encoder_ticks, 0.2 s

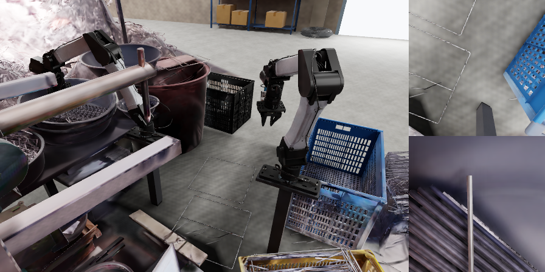R joints -75 112 91 -51 19 43, 61 -751 517, -23 -37 -90, -85 52 0, 35. L joints -143 74 53 -58 1 7, -197 164 507, -16 -10 -98, -50 87 -1, 31. Camera 744 374 1013, -75 -40 -52, -47 88 0
1194,3320,3082,1471,2261,2540,35,423,2895,2649,1392,2059,2125,31

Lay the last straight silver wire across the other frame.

1192,3320,3074,1477,2260,2538,30,423,2895,2649,1392,2059,2125,31
